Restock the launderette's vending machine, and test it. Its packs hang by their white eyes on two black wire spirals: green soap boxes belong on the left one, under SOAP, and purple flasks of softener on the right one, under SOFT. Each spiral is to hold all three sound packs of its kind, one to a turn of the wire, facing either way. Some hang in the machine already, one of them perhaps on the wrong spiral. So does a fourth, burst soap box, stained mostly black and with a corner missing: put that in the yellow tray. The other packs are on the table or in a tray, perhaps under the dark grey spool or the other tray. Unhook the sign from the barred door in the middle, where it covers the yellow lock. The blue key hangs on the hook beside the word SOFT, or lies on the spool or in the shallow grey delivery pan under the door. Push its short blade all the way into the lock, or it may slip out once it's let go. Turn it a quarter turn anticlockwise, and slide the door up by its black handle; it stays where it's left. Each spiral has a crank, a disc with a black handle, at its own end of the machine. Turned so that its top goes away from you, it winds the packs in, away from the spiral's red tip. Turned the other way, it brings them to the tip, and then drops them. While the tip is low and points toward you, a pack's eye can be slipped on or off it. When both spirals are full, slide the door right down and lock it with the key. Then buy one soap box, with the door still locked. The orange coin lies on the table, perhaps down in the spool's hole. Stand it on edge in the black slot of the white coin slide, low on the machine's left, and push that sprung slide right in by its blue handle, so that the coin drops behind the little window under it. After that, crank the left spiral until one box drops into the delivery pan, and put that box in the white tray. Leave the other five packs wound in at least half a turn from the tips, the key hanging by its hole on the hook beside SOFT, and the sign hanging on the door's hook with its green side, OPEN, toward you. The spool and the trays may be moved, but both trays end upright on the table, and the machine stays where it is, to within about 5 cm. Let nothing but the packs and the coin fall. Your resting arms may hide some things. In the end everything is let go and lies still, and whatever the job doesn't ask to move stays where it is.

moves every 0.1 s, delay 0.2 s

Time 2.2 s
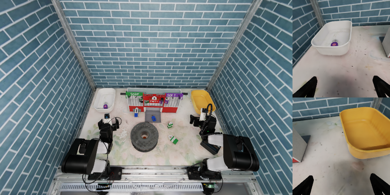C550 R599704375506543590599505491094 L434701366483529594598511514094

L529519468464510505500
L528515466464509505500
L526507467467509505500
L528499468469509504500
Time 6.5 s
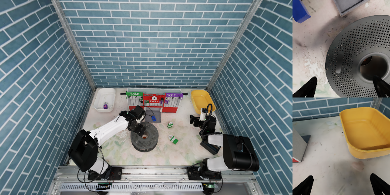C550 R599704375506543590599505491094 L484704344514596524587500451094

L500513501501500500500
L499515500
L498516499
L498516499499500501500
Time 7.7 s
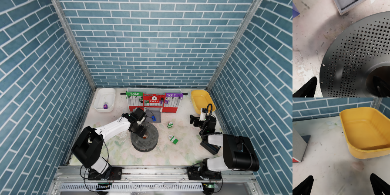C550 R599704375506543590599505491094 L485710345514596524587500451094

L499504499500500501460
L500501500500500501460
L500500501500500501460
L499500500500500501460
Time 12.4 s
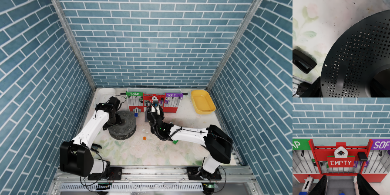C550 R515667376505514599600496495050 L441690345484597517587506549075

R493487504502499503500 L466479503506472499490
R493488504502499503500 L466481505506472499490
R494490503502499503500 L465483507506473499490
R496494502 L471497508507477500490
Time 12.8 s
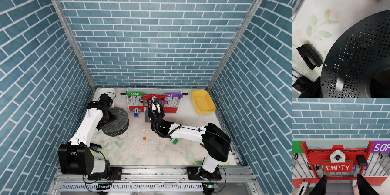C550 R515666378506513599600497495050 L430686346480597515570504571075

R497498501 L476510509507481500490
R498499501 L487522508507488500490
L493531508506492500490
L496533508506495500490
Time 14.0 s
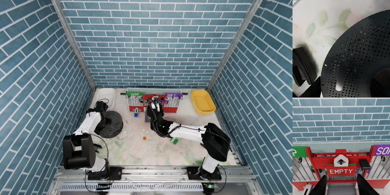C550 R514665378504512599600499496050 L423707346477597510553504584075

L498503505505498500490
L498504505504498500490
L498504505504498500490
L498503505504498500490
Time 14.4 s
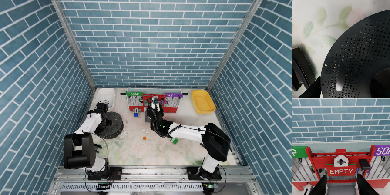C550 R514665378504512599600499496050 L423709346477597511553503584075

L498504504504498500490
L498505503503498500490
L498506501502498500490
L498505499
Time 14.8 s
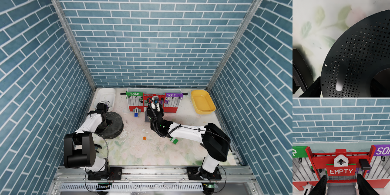C550 R514665378504512599600499496050 L423711347477596512553502585075

L498503497
L498503496
L498503496
L498503496
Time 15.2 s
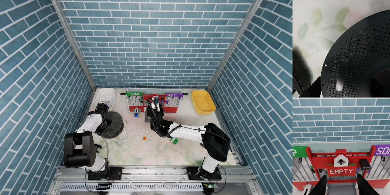C550 R514665378504512599600499496050 L423711348477596514553501585075

L498503496
L499502495
L499502495
L499501495
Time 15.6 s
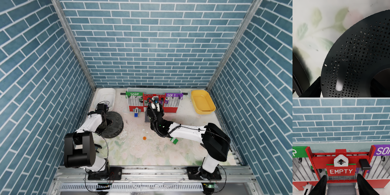C550 R514665378504512599600499496050 L422711349477596514553500585075

L499501495
R499502510 L499501495499499500514
R498504520500499501500 L499501495499499500512
R497506526 L499501495499499500511
R500508528 L500498500
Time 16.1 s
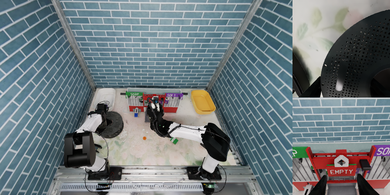C550 R513664380504512599600500496050 L422712348477596513552501585086

R501506525 L501497502
R500503522500499499500 L501497502
R500501514 L503487496499500500500
R499502508 L506477491497500499500
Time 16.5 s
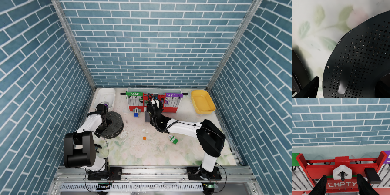C550 R514666388505512599600499496050 L422713347476596513551501586086

R499502503 L508467491
R499503502 L508463495
R500502502 L508466497
R500502502 L508473497
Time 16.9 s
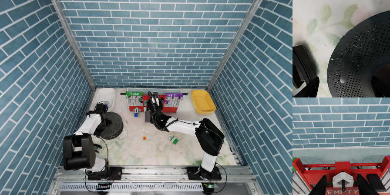C550 R514666389504512599600499496050 L423706345477597510550503586086

R500502502 L507478500501501500500
R501502502 L506480503
L504482505504501500500
L504482507504501500500
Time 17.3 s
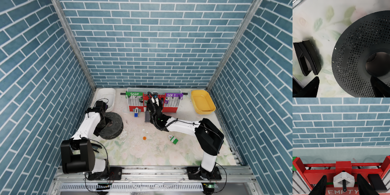C550 R514667390504512599600499496050 L424700343477597509551504586086

L504483507505501500500
L504483509505501500500
L504483509505501500500
L504485509504501500500
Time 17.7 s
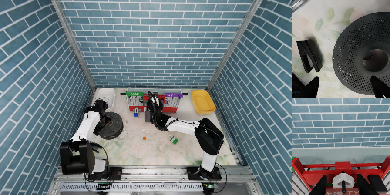C550 R514667390504512599600499496050 L425697343477597510551503586086

R500500500500500500460 L503488508504501500500
R500500500500500500460 L503491507504501500500
R500500500500500500469 L503492506503501500500
R499500499500500500469 L503492507504501500500
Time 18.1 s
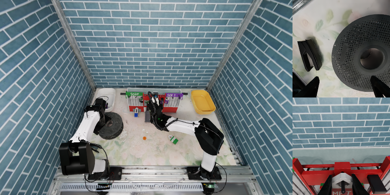C550 R514667390504512599600499496032 L425695344477597511551503586086

R499500499500500500469 L503492507504501500500
L502493507504501501500
L501495505
L500498503
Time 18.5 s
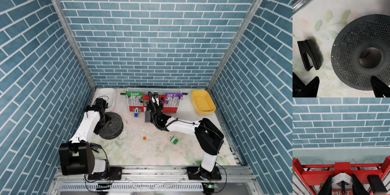C550 R514667390504512599600499496032 L426694344477597513551501586086

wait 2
R501496500 L507498502502504497500
R501493500 L514497504505509494500
R501492494 L522494504508516491500
R501491488 L529494505509521488500
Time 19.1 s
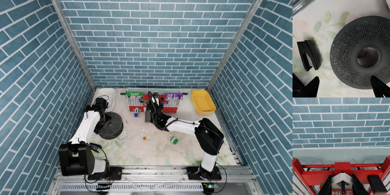C550 R514667390504512599600499496032 L426693345477596515553499585086

R503492482 L533497503509525487500
R503491476500502500490 L534501502508527486500
R502490464500499501490 L534501502508527487500
R502492455499496502490 L533500503508526487500
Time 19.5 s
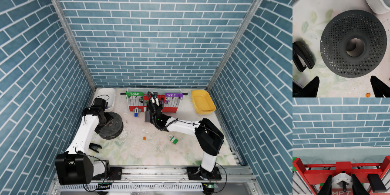C550 R513665388504511599600499496032 L433688345490595528566485573086

R501495459499495502490 L528500504507522490500
R503494467499490506490 L529500504508523489500
R506496476499486508490 L531499504509524489500
R505498477498481511490 L534497503510526487500
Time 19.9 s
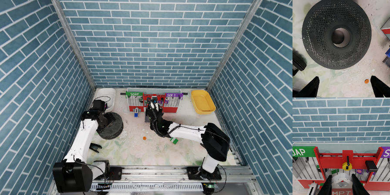C550 R510663376496512599600501503032 L440687345504593535578475558086

R500493478499477514490 L536495504511528487500
R497490479500475516490 L537494504512529486500
R496490478500473516490 L537494504513529486500
R495490477500473516490 L537493504513529486500
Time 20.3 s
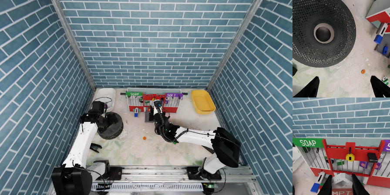C550 R512665369477514596597509522032 L447685345521589540585463538086

R494489476500472516490 L537492504514529486500
R494488475500473516490 L537491504514529486500
R495488474500472516490 L537491503514529486500
R495488472500472516490 L537490503514530485500
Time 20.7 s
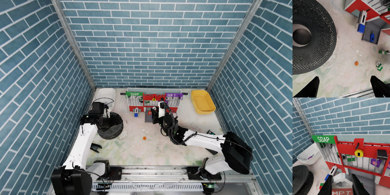C550 R512664364454511588588520543032 L455683345539582541587452514086

R496487471501472516490 L537490503514530485500
R496486470501472516490 L537492502514530485500
R497485469502472517490 L537491501514529485500
R498484469502472517490 L537490501514529484500
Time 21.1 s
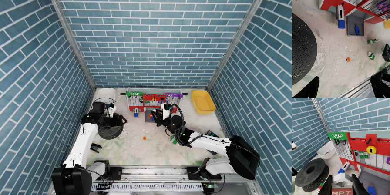C550 R512664358431506572570533564032 L464679345558573537581443485086

R499483468503472517490 L536490501514529484500
R499482467503472516490 L536489500514529483500
R500483466503471516490 L535486500515529483500
R500488467502472515490 L535482500516529483500
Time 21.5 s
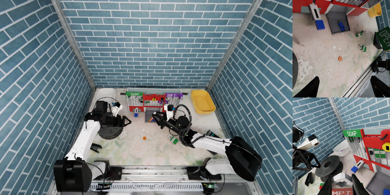C550 R512663353418497557551540576032 L471679345571565528570438466086

R501494468501472513490 L534480501516528482500
R501499473499477511490 L534479500516528482500
R503501478497481509490 L533481498514528481500
R503500482498488506490 L532482496513528481500
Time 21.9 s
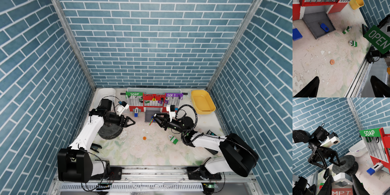C550 R512661347408486537527546585032 L480677345582555516553436444086

R504499487499492504490 L531482494511527481500
R504498489500496503490 L530482492510526481500
R504501493 L529482491509526481500
R504504495 L521485492507519484500
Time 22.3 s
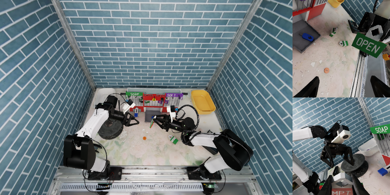C550 R512660344406481527516547587032 L489673345589544496527439425086

R504506496 L519486492505517484500
R503505497 L516486492504515485500
R502503499 L517486495504514485500
L515489495502512486500
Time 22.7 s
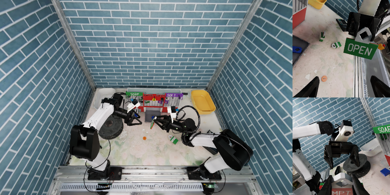C550 R513661343406481527515548586032 L493671345591540485511444418086

L513490496502510487500
L512490498503509487500
L512491500504508487500
L513492501504508487500
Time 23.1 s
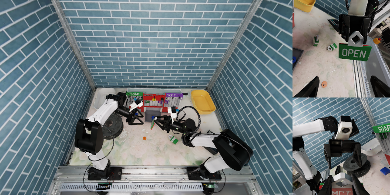C550 R513661343406481527515548586032 L497670345590537476498449414086

L511493501502506488500
L509493500499504489500
L506493499497501490500
L505493499496500491500
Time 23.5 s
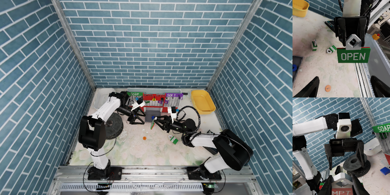C550 R513661343406481527515548586032 L499670345589535473491454412086

L505493500496500491500
L505493500496500491500
L505494500496500492500
L504494501497499494500
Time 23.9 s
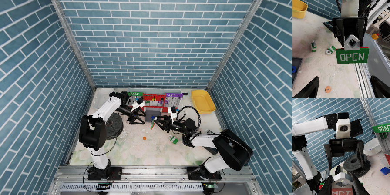C550 R513661343406481527515548586032 L499670345590533472489454412086

L503494500498499495500
L502496500499499497500
hold
hold
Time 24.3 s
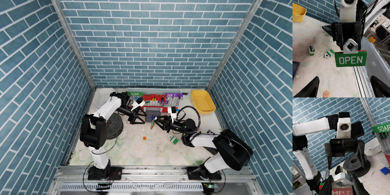C550 R513661343406481527515548586032 L500668345592527471487452413086

hold
L499502500
L499502499
hold
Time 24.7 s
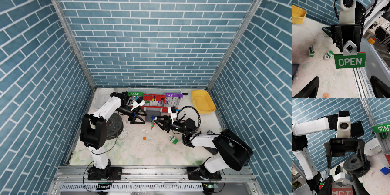C550 R513661343406481527515548586032 L500668345592527472487452413086

hold
hold
hold
hold
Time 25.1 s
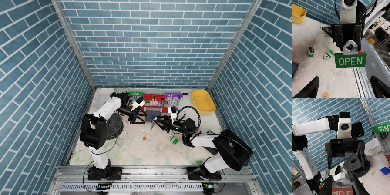C550 R513661343406481527515548586032 L500669345592527472487452413086

L507500497503500500500
L515501495506499499500
L520500490505499499500
L521497492504498499500
L517497498502497499500
L514500502500497499500
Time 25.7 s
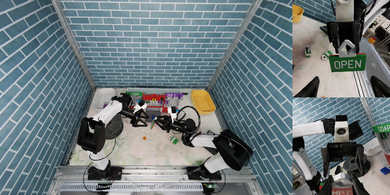C550 R513661343406481527515548586032 L505670340592527471487453413086

L512501503
L511500503501498500500
L508498503
L507497502502498500500
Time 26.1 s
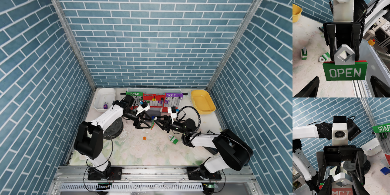C550 R513661343406481527515548586032 L509671338592526472488449415086

L506499501501498501500
L507501499
L508501500501499501500
L505501502
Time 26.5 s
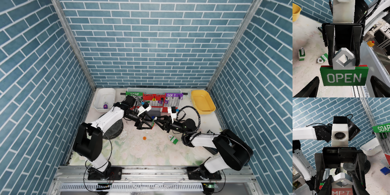C550 R513661343406481527515548586032 L510671337592525472489447416086

L503500504503499501500
L501499505504499501500
L501499504504499501500
L501499504504499501500
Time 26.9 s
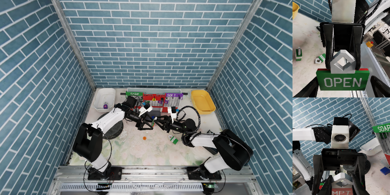C550 R513661343406481527515548586032 L512671336592525471489446417086

L501499504504499501500
L501499504504499501500
L501498503503499500500
L501498503503500500460
L501498502502500500460
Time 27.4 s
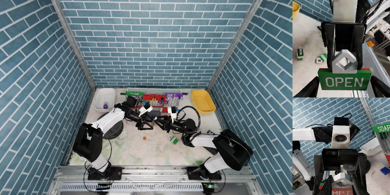C550 R513661342406481526514548586032 L512672337592527473490448415079

L501497500500500499460
L501498500500500499460
L501498500500500499460
L500498500
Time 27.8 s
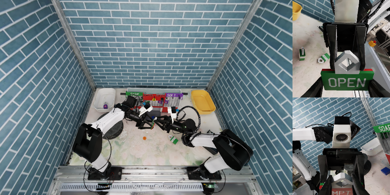C550 R513661342405481526514548586032 L512672337592527473490448415071

L500498500
L500498500
L500498500
L500498500
L500498500
L500498500
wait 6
R500501501499500499514
R500501501499500499514
R500501500499500499513
R499497497
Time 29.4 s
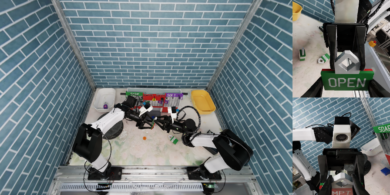C550 R513662343406482528516549585044 L512671338593527474491449415071

R499498496
R499497496
R499498496 L500501498
R499498497 L500501498
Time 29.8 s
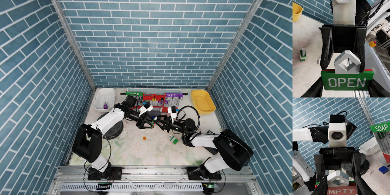C550 R513662343406482529516550585045 L512671338593527474491449415071

R499498497
R499498497
R513503493500498500500
R526508490499497499500
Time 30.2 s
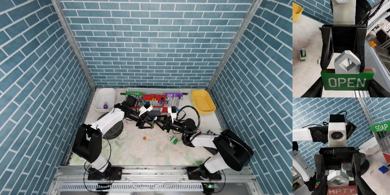C550 R513662343406482528516550585045 L512671338593527474491449414071

R533520495496502493500
R532527502494507489500 L500502499
R518518501496505491500 L499504500
R506522505496507487500 L499504501
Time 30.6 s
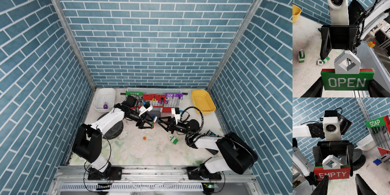C550 R522667343406489532522552583045 L512670337593525473489449415071

R499530511495509483500 L499504501
R497533517495513480500 L491507503499497506490
R496531523496516478500 L483510504498495509490
R497528527498517477500 L480516506498490515490
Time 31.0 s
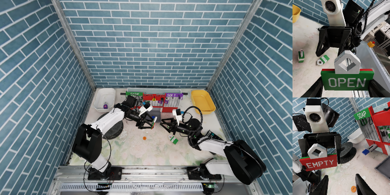C550 R524675345408505539535552577045 L512670337593525472489448415071

R499526529499518477500 L479521509498484519490
R500525530500519477500 L479524507497482522490
R500526530499519477500 L479527506494480524490
R501527531499520477500 L479528511494478525490
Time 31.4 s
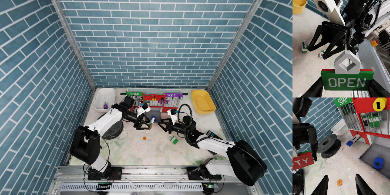C550 R522684351418527551557545568045 L506674335591536479503445417071

R502525531499520477500 L478530511493477525490
R501523530500519478500 L477530511493477525490
R501522529500519478500 L477529511493477525490
R500522528499518478500 L477529510493477525490
